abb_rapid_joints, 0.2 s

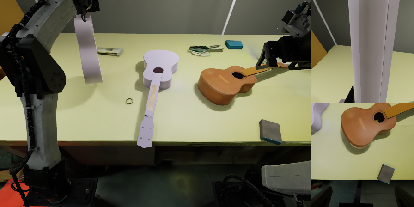R joints -13 77 98 -84 -7 -12, 278 -345 299, 46 1 -89, 2 -100 -1, 94. L joints -6 129 140 -30 -25 -2, 633 302 356, 90 32 -29, 30 -95 -11, 21. Camera -85 -3 553, 65 1 -76, 2 -100 0
T_ROB_R: MoveAbsJ [-13.2,77.5,97.7,-83.6,-6.8,-12.4], vmax, fine, tool0;
T_ROB_R: g_MoveTo 94.0;
T_ROB_L: MoveAbsJ [-6.3,129.2,140.4,-29.9,-24.6,-1.6], vmax, fine, tool0;
T_ROB_L: g_MoveTo 21.0;

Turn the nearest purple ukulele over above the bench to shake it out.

T_ROB_L: MoveAbsJ [2.8,124.1,136.3,-17.2,-3.3,-18.6], vmax, fine, tool0;
T_ROB_L: g_MoveTo 0.0;
